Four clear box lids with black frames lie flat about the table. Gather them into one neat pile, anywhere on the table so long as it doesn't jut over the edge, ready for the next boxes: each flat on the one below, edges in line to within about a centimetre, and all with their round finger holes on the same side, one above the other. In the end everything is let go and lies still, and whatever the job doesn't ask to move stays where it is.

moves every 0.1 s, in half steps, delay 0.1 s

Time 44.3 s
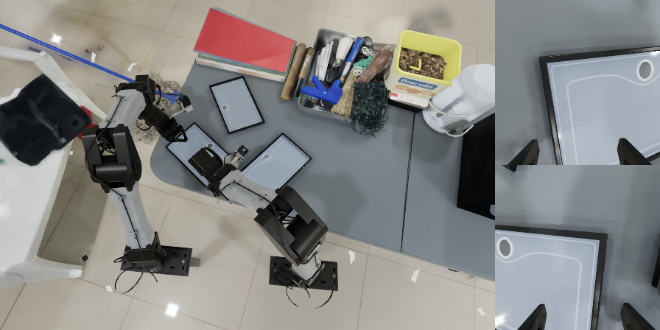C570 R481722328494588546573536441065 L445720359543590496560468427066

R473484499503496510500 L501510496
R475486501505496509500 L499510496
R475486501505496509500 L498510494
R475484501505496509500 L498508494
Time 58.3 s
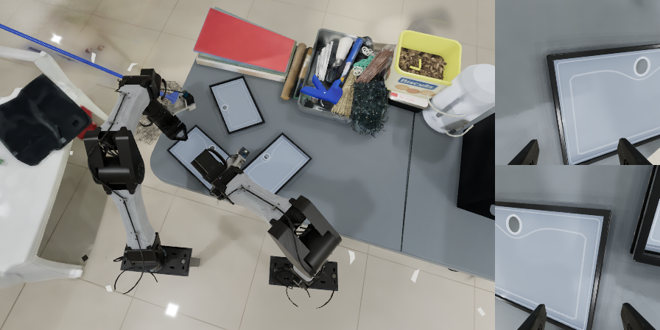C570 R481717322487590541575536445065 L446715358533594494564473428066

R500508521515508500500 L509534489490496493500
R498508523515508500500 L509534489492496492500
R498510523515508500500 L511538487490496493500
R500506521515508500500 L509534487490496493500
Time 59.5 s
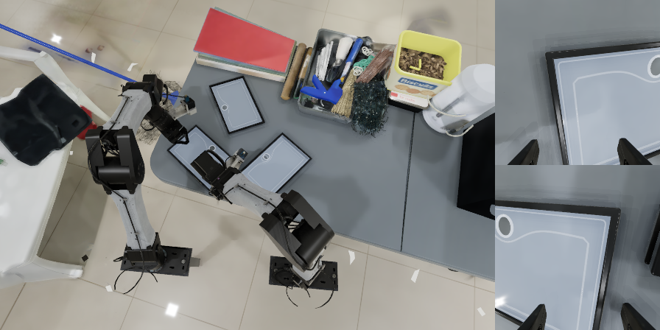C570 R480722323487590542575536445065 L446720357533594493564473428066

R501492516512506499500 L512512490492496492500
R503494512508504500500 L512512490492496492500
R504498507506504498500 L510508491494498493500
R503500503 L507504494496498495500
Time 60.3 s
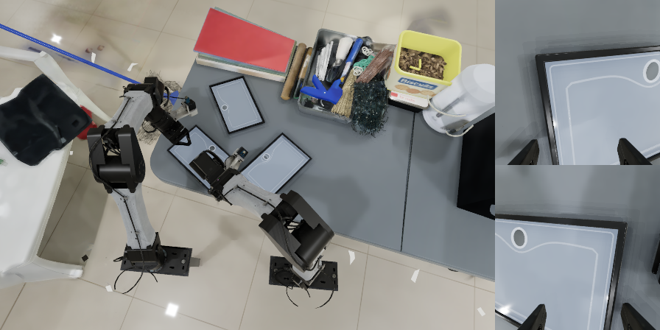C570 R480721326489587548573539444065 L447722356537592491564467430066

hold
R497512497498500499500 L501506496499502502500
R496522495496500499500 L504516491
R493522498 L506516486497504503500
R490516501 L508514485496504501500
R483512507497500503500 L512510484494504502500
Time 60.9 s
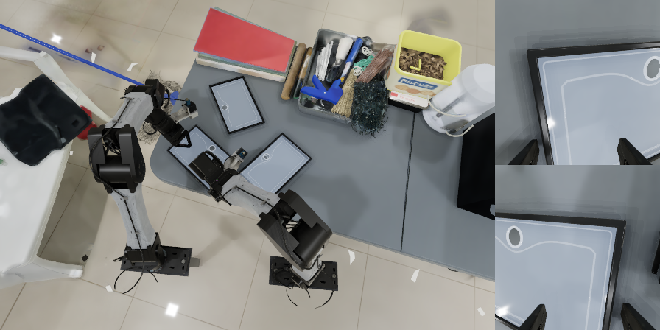C570 R480722325490587548574538444065 L448723355537592490564466431066

R478508510498500507500 L516510477492504500500
R478506510498498507500 L518510474491504498500
R479504508498498509500 L519510472491504498500
R480500510500498508500 L520508474491504498500
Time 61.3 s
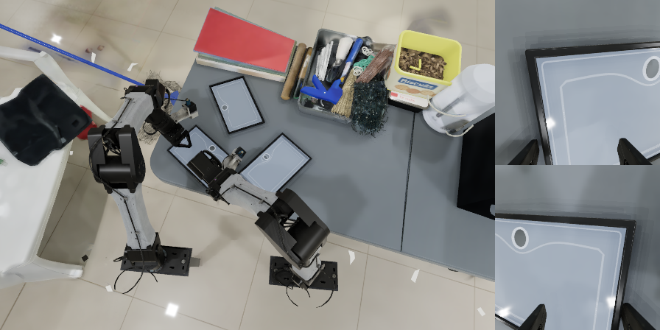C570 R479722327490587549573539444065 L448723354537592490564466431066

R477496513503498510500 L520504474491504496500
R477474513503498510500 L522484469486504496500
R475452515505498511500 L524462460484504494500
R473432514503494512500 L528440459482500495500
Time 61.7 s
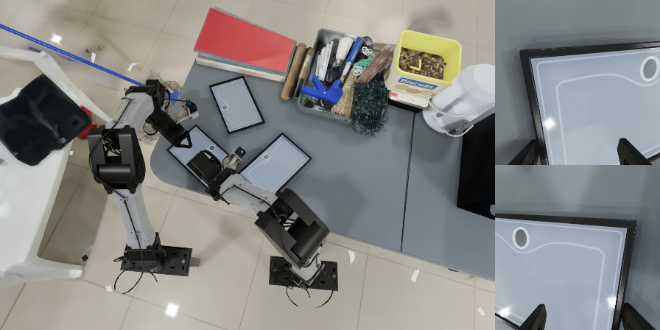C570 R479722326491587548573538444065 L448723353537592488563465431067

R468410518506490515500 L529418463483496492500
R472392527512484520500 L537410475492488492500
R483380534517480522500 L544406479498480492500
R507380540517468522500 L559410475502468491500
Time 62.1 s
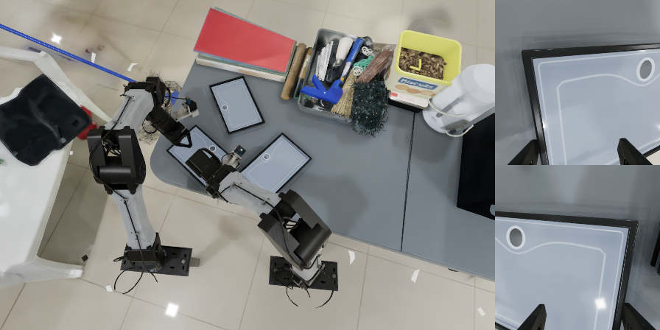C570 R480717325491589545576535446065 L450716352537592487567464435067

R528388542516456520500 L572416469502458491500
R514412535516460518500 L564438469499466488500
R512428528516452518500 L568450470499462488500
R512440521515442517500 L571458474501456487500
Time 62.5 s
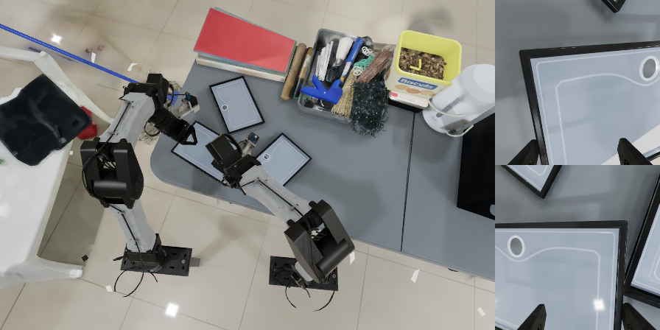C570 R492708330485589543583536456065 L456709349537593497580466450067

R522444521513434517500 L580458467503450487500
R527438523516430518500 L587448471506450486500
R522444521516424518500 L588448479510448485500
R518454512511420518500 L585452484513446486500
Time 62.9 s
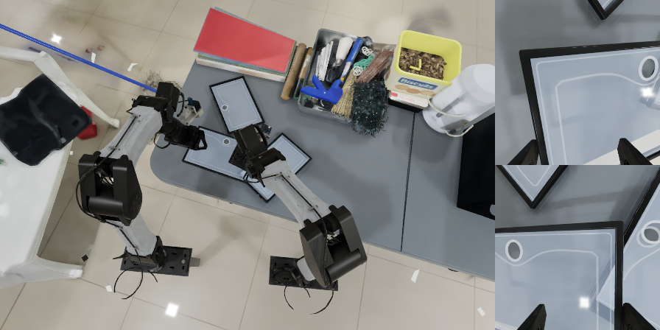C570 R505706333478590539589534471065 L465706342538592504588465469067

R516462504509416518500 L585458486513446486500
R515462500507416519500 L587456492515446485500
R511462503508418521500 L585454501518444484500
R509466504506420521500 L585452505521442486500
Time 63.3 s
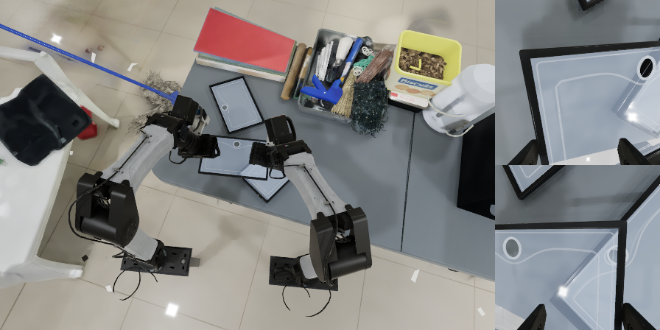C570 R517706335469591529594533497065 L476706334536593511593465492067

R507472496502420522500 L588452508522440483500
R507474490500420523500 L591452512522440483500
R508474485498420523500 L594454515524436481500
R512476482497422526500 L599454518524436481500
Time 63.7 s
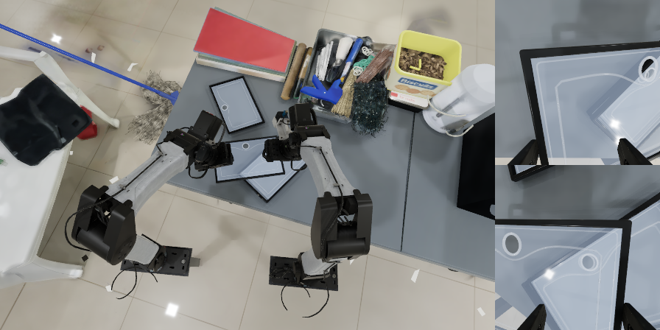C570 R526707338463591517592532524065 L487706328529594519593468515067

R514480482497428526500 L598456516524434481500
R515484479494432524500 L596458516524434481500
R515488479494436523500 L597464518524434481500
R518490482495440520500 L599470520522434481500
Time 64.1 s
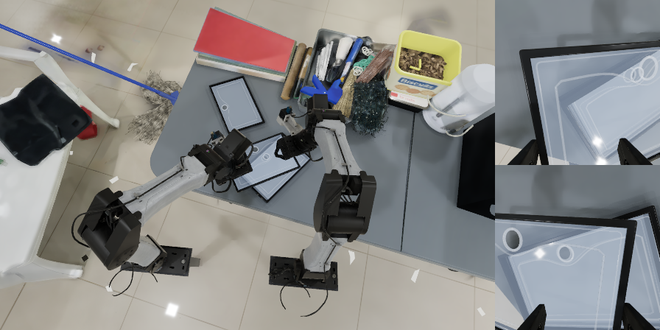C570 R535708340460591504581533549065 L499708321522594526587469538067

R517498485495446520500 L601472527525440478500
R515504485495452518500 L602474531527446478500
R506504484493462519500 L589472535527454478500
R496516485494474516500 L573484538525468478500
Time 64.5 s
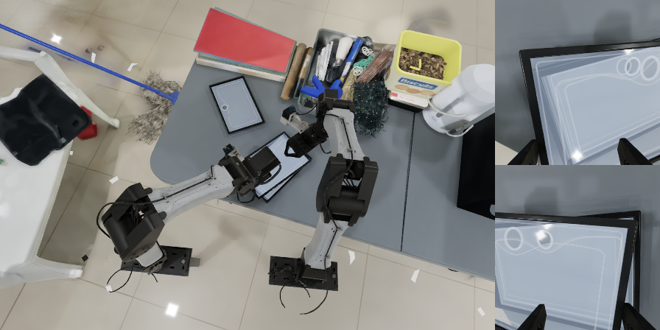C570 R542712343459591497568533565065 L511712317515594531577469555067

R488526487494484516500 L561494539524480481500
R482528486494492514500 L545500541522490483500
R482528486494498514500 L536502540521496488500
R483526478491500513500 L519504530518498491500
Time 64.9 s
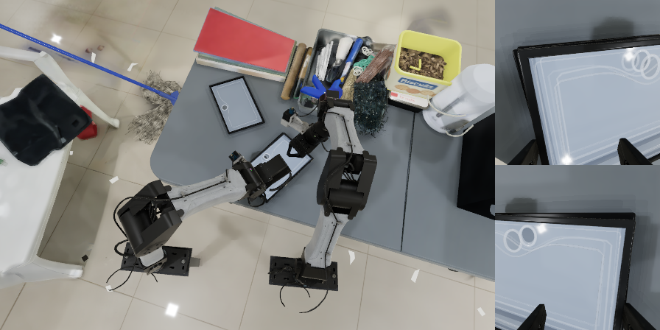C570 R543717345459591497565531569065 L514717316514594532574469560067

R487520475489500512500 L511502524515498496500
R487514475489500512500 L508498523513498496500
R492514479490500509500 L501496518513498501500
R495514483490500509500 L495498512509500504500
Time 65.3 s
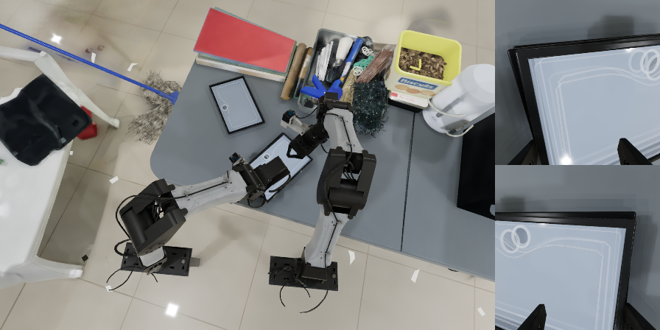C570 R543718345459591497565531570065 L514719316515594532574468559067

R495514483490500509500 L495498512509500504500
R497510488492500508500 L493494510509500504500
R498508492494500508500 L493490510509500504500
R501504498496500507500 L490488509511500503500
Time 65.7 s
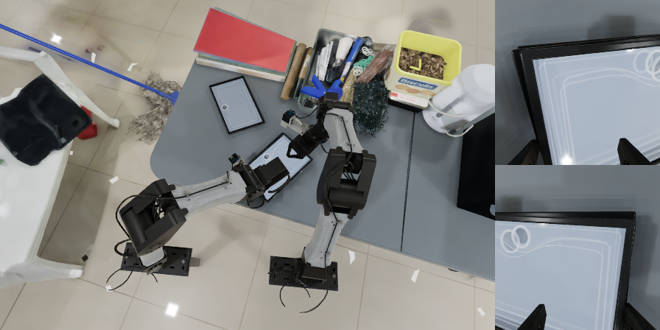C570 R543718345459591497565531570065 L514720316514594532574469560067

R502502501498500507500 L490484509511500503500
R504500507500500508500 L490482507511500503500
R505498509500500508500 L493474510513500501500
R504500507500500508500 L495472512513500501500
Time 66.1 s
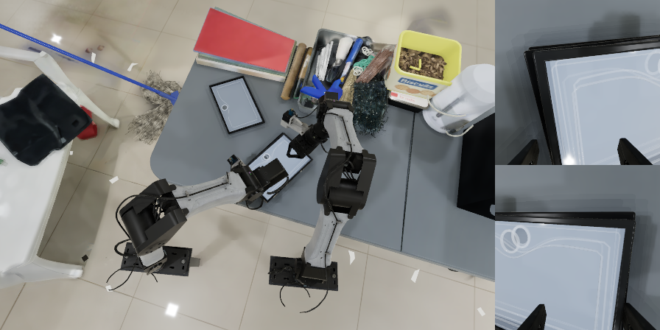C570 R544718346459591497565531569065 L512721314512594531575471560067

R504500505500500506500 L496472514513498501500
R500498500500500506500 L498470515514498498500
R500498500500500506500 L501470516514498498500
R499498498500500506500 L501468516514498498500
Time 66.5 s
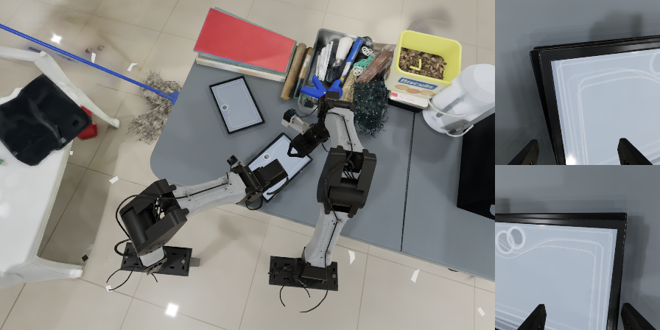C570 R544719346459591497565531569065 L512721315512594531575471560067

R498498499500500506500 L500472515512500499500
R498498499500500506500 L499480513510500499500
R496494499500500506500 L500490508506500500500
R492490500 L502498506
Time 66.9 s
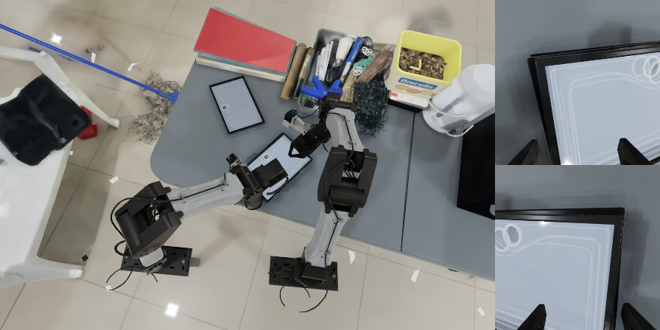C570 R545719346458591497565532569065 L512718316512593536574468559067

R492490500
R496492499
R497494497 L504500501
R498496499
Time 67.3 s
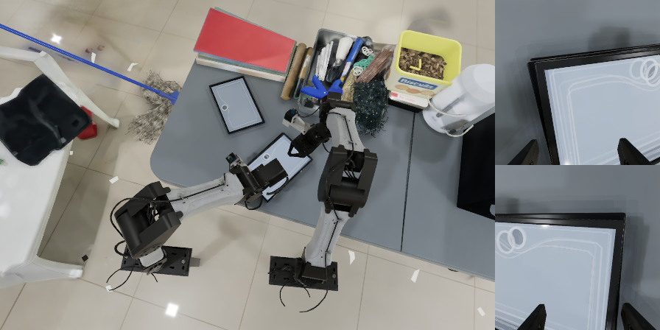C570 R544719346457590497564533569065 L512718316512592536575468558067

hold
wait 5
R505496503 L501498498
R508494506 L498498494
R509464504496502501500 L487472485496504501500
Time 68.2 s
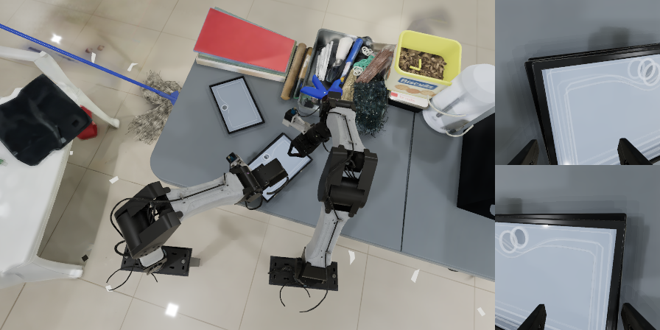C570 R544717347456590497564533569065 L512718316512592536575467558067

R508440498493504504500 L477446477493506504500
R498426509500510506500 L478422490494516500500
R486426516505516509500 L485410504495524495500
R473446529507520509500 L480430531496528493500
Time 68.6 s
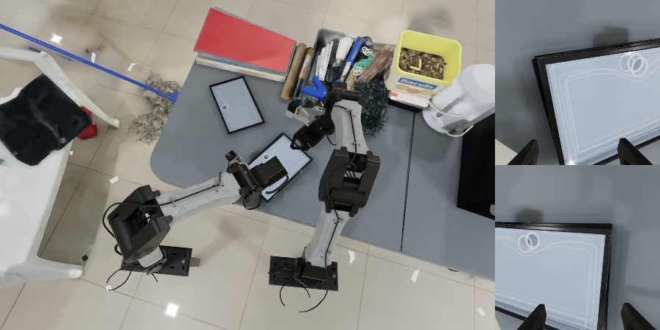C570 R545708349455589500565533568065 L512708315516592535578466553067

R466452543508522508500 L470454554496528493500
R463456554512522507500 L466472562496530495500
R455462561512520507488 L466480564496530495488
R455474561510520507488 L471478566498528492488
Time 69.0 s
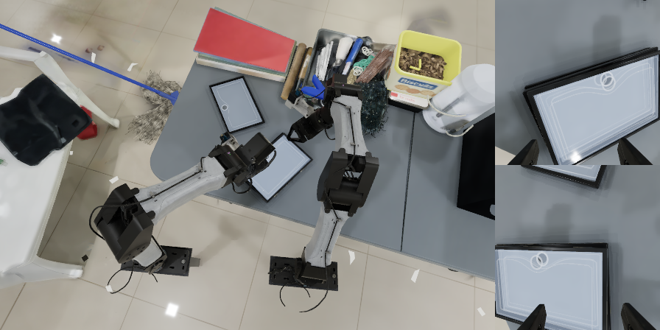C570 R539701356452587508570533563058 L505701328523592533582463545059

R456482564510520507494 L472484568497528490493
R470498550505516505500 L481496545496522493500
R469508550504516505493 L481508543495522495492
R466508555505516505492 L476514548493520496493
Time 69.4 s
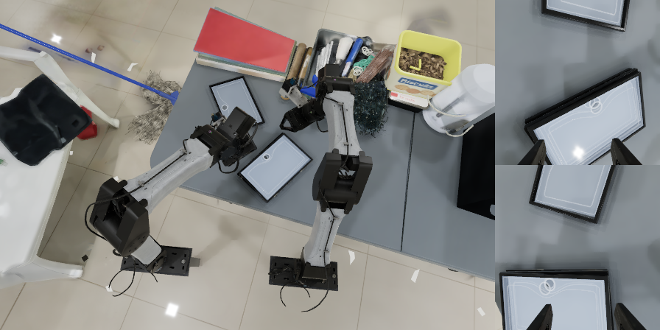C570 R535699361450586513573534559052 L500698337528590532583460539052

R458506564507518504495 L470510563492520494500
R465504553507514504500 L474510547495514495500
R466506555507514504500 L474512547495514495500
R467508559507516504500 L476514546495514495500
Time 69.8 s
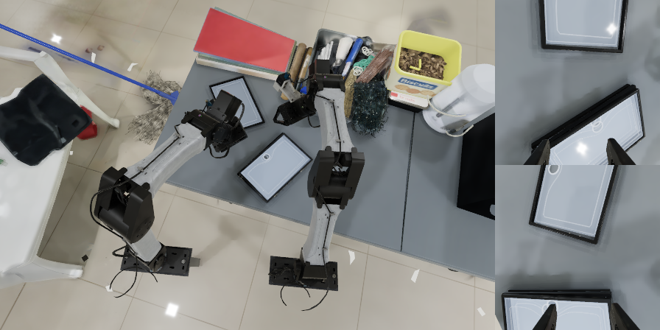C570 R529699367449585516576535555047 L495698347531590530584459535048

R461510569509518504500 L472514564496514493500
R466510555507514504500 L474514549496510495500
R464518558509514504500 L475520551496512493500
R466522562509516504500 L482524553498516492500
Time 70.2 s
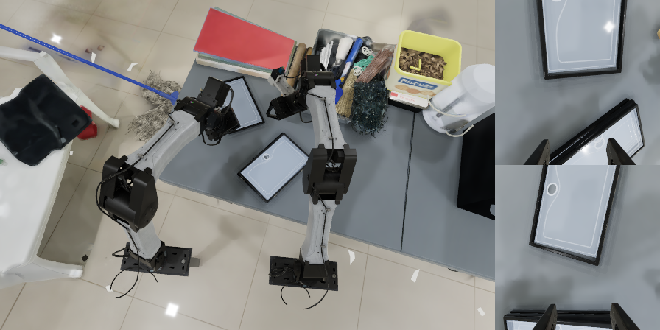C570 R523700373449584519578536552047 L490699357534590529585458532048

R461528574511518503500 L482528568499520490500
R467524566511516503500 L482528555499516490500
R468540557509514502500 L481542551499516490500
R475554551506514500500 L488552547501518489500
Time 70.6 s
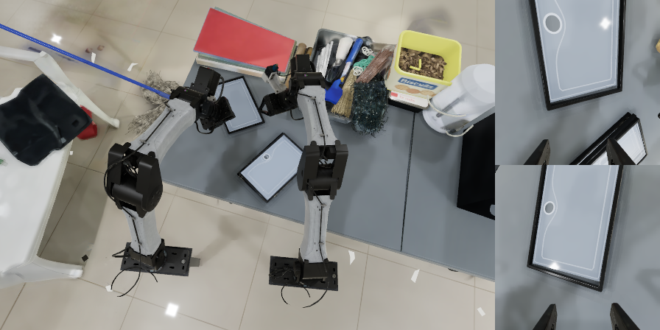C570 R517704379448582523580537548047 L486703367538588528585455527048

R477566550506514500500 L492558552503518489500
R481564543504512499500 L497550542503516489500
R489558528503508497500 L495544526500508492500
R497550518503506497500 L497536513498504494500
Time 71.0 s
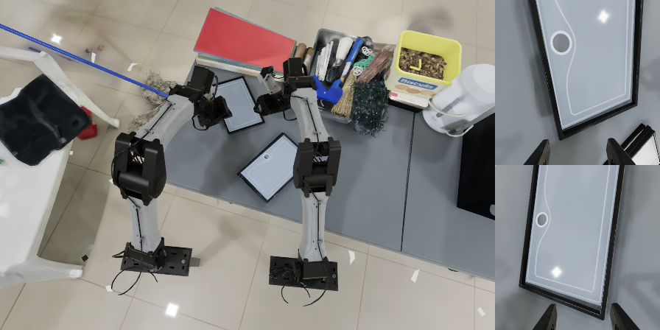C570 R514712382447581524580539545047 L484712373541588525586454522048

R503544512503504495500 L502536506498500494500
R503536512503504495500 L501532504496500495500
R502534514505504496500 L502538499495500495500
R501538512505504495500 L501544496493500496500
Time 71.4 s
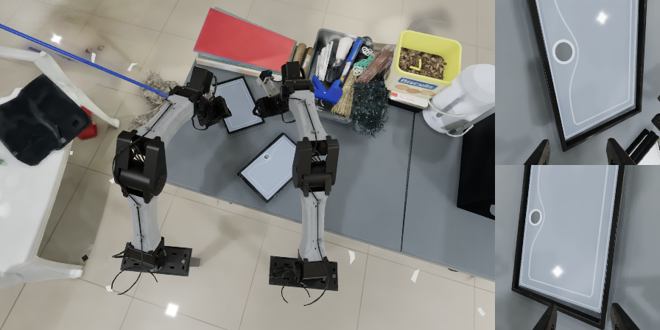C570 R514714382447581524580539544047 L484713374541587526586453521048

R500542508503504495500 L500546494493498496500
R501536510505502495500 L502546491493498496500
R499534513505502495500 L502544491493498496500
R495532512505502495500 L505538496493498496500
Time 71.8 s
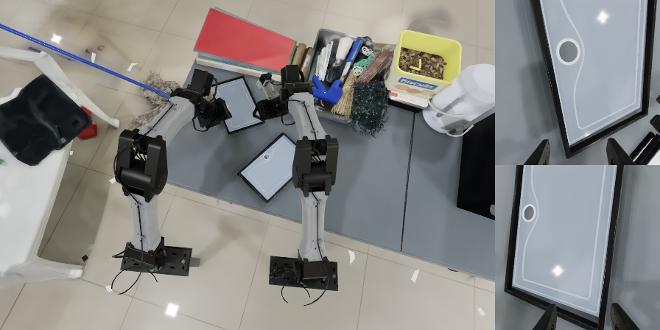C570 R514718382447582523580540544047 L484716374541588525586454521048

R490532509505504495500 L508536498493498496500
R491532507503504495500 L508532498493498496500
R496528507503504495500 L506526498495498495500
R500516515505504496500 L506520498495498495500
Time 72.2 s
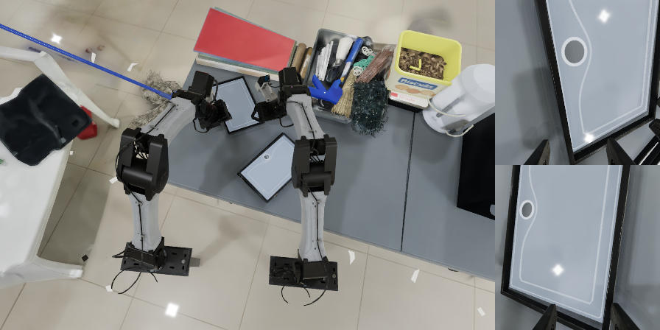C570 R512720381447582522580540544047 L484719374541588524586454522048

R502516516507504496500 L506518498496498495500
R504516515505504496500 L505518496495498495500
R504516513505504495500 L505518496495498495500
R503514512505504495500 L505518495495500497500
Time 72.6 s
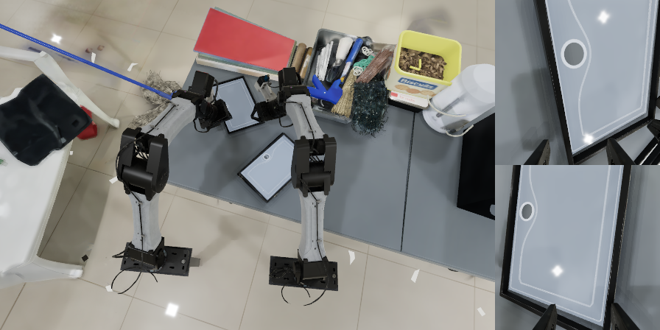C570 R512720382447582524581539544047 L484719374541588525585453523048

R502514508 L503514495
R501512502 L503508495
R499504502 L501504496
L501504496
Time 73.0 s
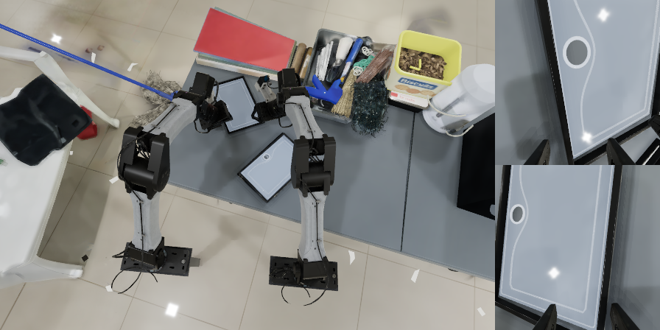C570 R513722383449582526582537544047 L485720374542588524585453523048

L499502496
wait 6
R499512498498498501500 L499512498498500501500
R501524498 L501524498496498501500
R496524495496498501500 L506524498
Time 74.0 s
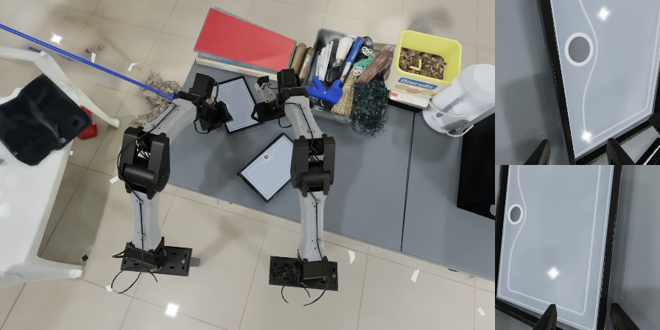C570 R513723382450583525582537544047 L485721373542588523585453524048

R490518494 L511520501
R484520486494498502500 L516512504
R478522481492496502500 L519510503499502498500
R473520479493496504500 L523504506501502498500
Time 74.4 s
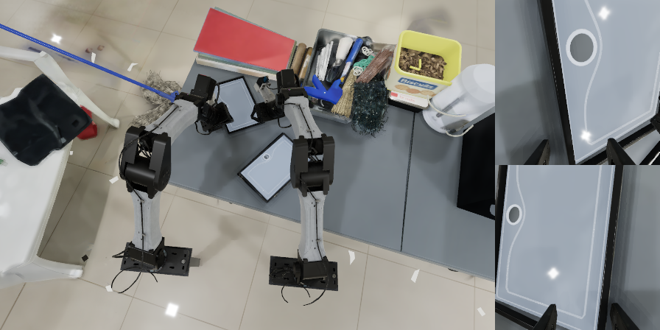C570 R512723383449582526582537544047 L486723373542588523585453524048

R471516477491494507500 L526498509503504495500
R473506472489500505500 L524488504505508495500
R474494468487504504500 L522476498506514492500
R473494458482512501500 L516474489506518492500
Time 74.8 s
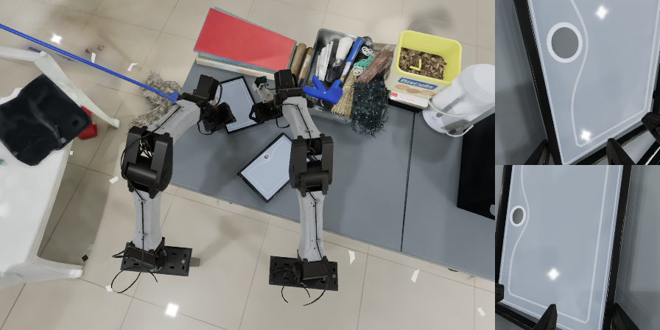C570 R511723383449582527582537543047 L488723373544587522585452522048

R471494448479516498500 L517472481506524492500
R468494424469524494500 L512474463506532492500
R464496402459530495500 L506474446504538493500
R460496389455532494500 L504476432502542491500
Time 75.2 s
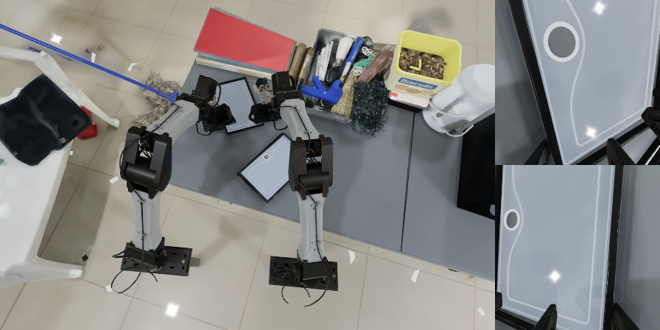C570 R510723379456586527588536531047 L487723371545587520587452513048

R459494385453532497500 L503476431500544492500
R459492385454530499500 L507478429499542490500
R459492393457528502500 L509478431499540490500
R462490411466520503500 L514478440499532488500
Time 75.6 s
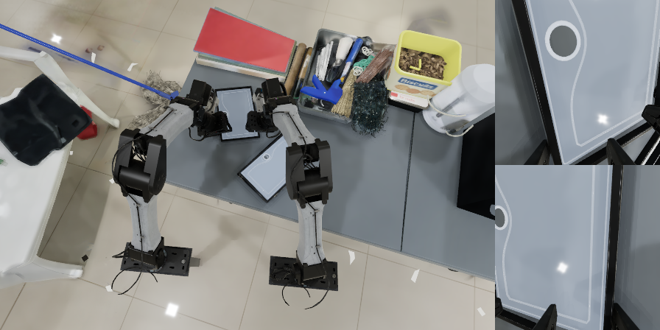C570 R508723367464591519593535510047 L483723363547587513588453499048

R463490427473512506500 L518480453497526490500
R462488438478508510500 L518482462497522490500
R473492449484502509500 L513486471496514493500
R479496456487496506500 L507490475494508493500
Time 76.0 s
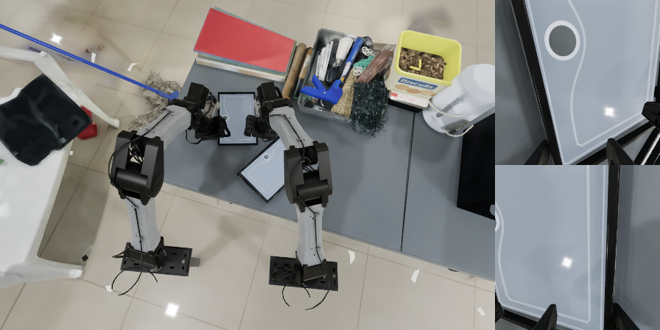C570 R507723363466593516594534500047 L483723360547587510588453491048

R483498463489494505500 L502494477493504496500
R484498465491494505500 L502494477493502496500
R490500463490494503500 L498494478493502496500
R496500464488496501500 L492496477493500498500
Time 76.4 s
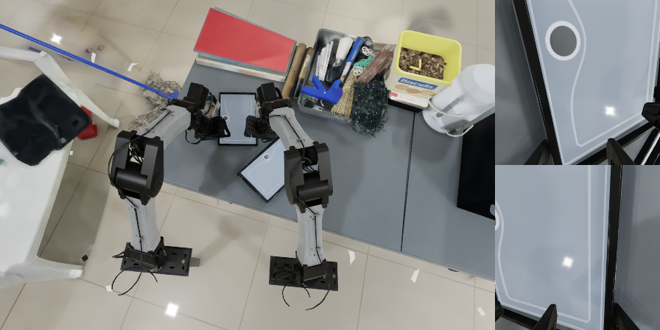C570 R507723363466593516594534499047 L482723360548587510588453491048

R502502464488496501500 L488498479492500500500
R507502465487498499500 L481498478492500502500
R506502463487498499500 L482498482492500502500
R506502463487498499500 L486498481492500502500
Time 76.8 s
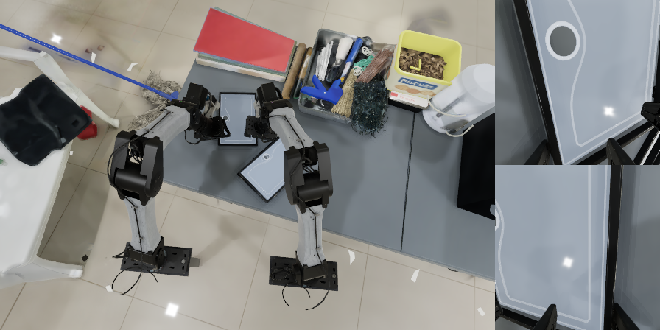C570 R507723363466593516594534500047 L482723360549587510587452491048

R506502463487496499500 L488498480492500502500
R506502463487496499500 L488498480492500502500
R506502463487498499500 L488498480492500502500
R507502467487498499500 L488498480492500502500
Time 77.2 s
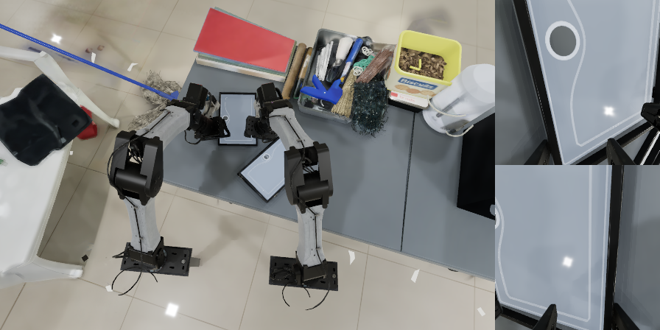C570 R507723362466593515594535500047 L482723360549587510587452491048

R505502474489498499500 L488498480492500502500
R505502480493498498500 L489498484495500504500
R506502486 L493498491
R506502490 L497498497
